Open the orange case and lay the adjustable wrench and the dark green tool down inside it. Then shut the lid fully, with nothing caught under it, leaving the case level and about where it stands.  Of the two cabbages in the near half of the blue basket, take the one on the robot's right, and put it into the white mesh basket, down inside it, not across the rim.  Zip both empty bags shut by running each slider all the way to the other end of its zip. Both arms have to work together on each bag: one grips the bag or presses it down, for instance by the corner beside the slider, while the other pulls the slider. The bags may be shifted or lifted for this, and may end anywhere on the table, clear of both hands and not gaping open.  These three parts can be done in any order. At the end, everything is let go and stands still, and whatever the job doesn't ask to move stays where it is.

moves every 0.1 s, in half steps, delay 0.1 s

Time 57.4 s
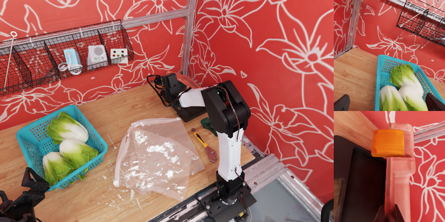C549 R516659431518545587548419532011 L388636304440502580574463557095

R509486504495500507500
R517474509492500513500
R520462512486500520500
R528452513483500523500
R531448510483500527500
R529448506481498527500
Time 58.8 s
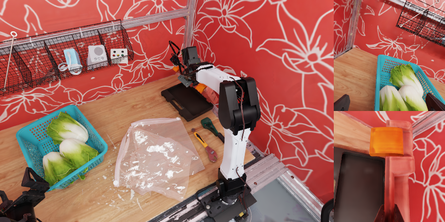C549 R529646439501568574571448547011 L388636304440502580574463557095

R521466518486498530500
R523468519486498530500
R523470519486500530500
R523472519486500530500
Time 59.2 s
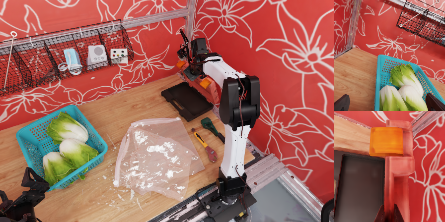C549 R534643442493573568576460551011 L388636304440502580574463557095

R523474517488500530500
R525476517488500530500
R523480517488500530500
R520482514489500526500
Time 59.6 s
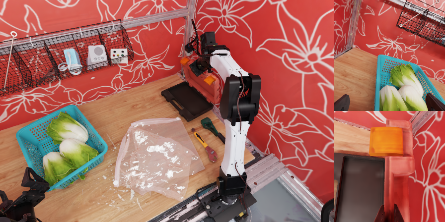C549 R539642445484576563581473553011 L388636304440502580574463557095

R514484511489500524500
R505486505492500519500
R504490503495500517500
R504492503495500517500
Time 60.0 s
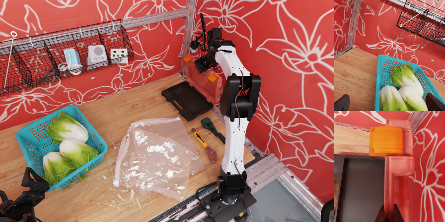C549 R542641447480577560582480553011 L388636304440502580574463557095

R505492505492500519500
R509494506492500521500
R507496505492500519500
R502496502495500515500
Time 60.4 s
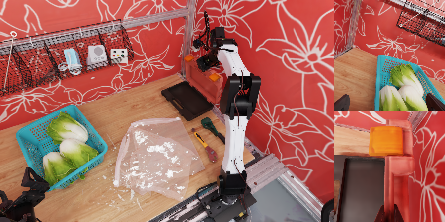C549 R544641449476578558583486554011 L388636304440502580574463557095

R498496500495502513500
R494498499498502512500
R494498499498502512500
R494498499498502512500
R494498499498502512500
R494498499498502512500
R492498499498500512500
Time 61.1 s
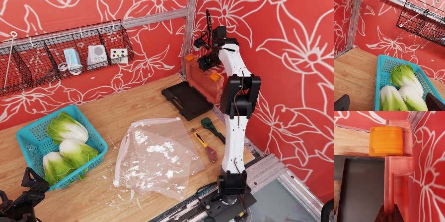C549 R545641449475578558584487553011 L388636304440502580574463557095

R490498498498500510500
R488498498499498508500
R486498497499498506500
R486498497
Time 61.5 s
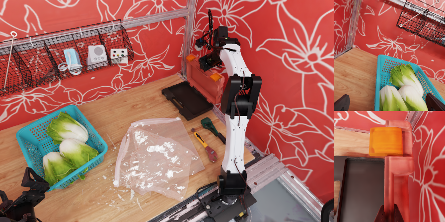C549 R546641449474578558584489552011 L388636304440502580574463557095

R488498498
R492498499
R492498499
R492498499
